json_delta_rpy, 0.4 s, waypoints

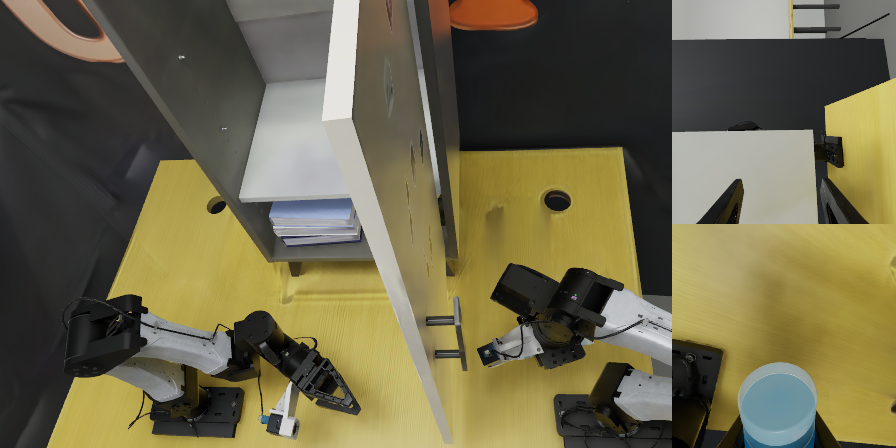R 87 -277 136, 13 10 -99, 93 34 16, 40. L -34 33 190, -55 -83 -1, 1 1 -100, 57. Camera -266 -185 1102, 52 24 -82, 8 -97 -23

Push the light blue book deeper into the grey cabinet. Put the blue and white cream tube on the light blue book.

{"right": {"position": {"x": -68.1, "y": 10.8, "z": 8.6}, "rotation": {"roll": -2.8, "pitch": 1.1, "yaw": 31.6}, "grip": 0.00}, "left": {"position": {"x": -82.0, "y": -0.2, "z": -26.6}, "rotation": {"roll": -0.2, "pitch": 0.1, "yaw": -30.5}}}
